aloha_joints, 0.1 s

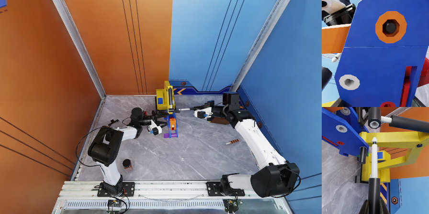R joints 7 77 73 -32 -44 -88, 348 -146 299, 50 75 -43, 61 5 79, 13. L joints -20 103 49 57 66 71, 334 16 219, 7 -100 1, -27 -3 -96, 71. Camera -128 55 874, 65 0 -76, 0 -100 0
[-0.357, 1.794, 0.861, 0.992, 1.144, 1.239, 0.74, 0.119, 1.348, 1.270, -0.559, -0.770, -1.542, 0.14]

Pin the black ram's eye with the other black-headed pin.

[-0.361, 1.778, 0.862, 0.974, 1.138, 1.091, 0.31, 0.119, 1.348, 1.270, -0.559, -0.770, -1.542, 0.00]
